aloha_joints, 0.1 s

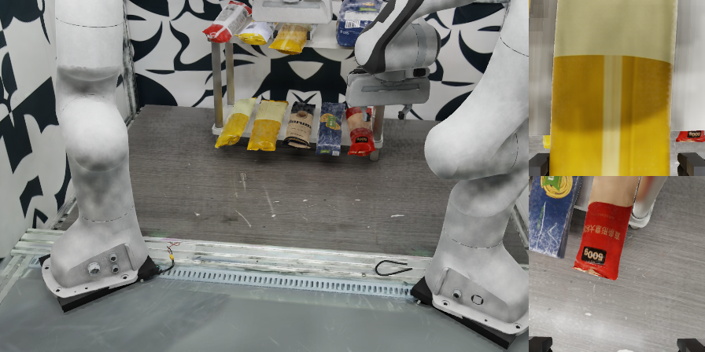R joints -28 -10 -3 -153 0 144 53, 381 -219 211, -1 0 -100, 23 -97 0, 77. L joints -10 9 27 -107 -4 118 18, 504 24 368, 6 -2 -100, -8 -100 2, 77. Camera -879 -59 826, 84 9 -54, 11 -99 0
[-0.167, 0.157, 0.466, -1.863, -0.071, 2.063, 0.316, 0.98, -0.494, -0.170, -0.055, -2.679, -0.007, 2.505, 0.926, 0.99]

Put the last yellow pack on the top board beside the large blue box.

[-0.170, 0.139, 0.466, -1.836, -0.056, 2.014, 0.305, 1.00, -0.494, -0.170, -0.055, -2.679, -0.007, 2.505, 0.926, 1.00]
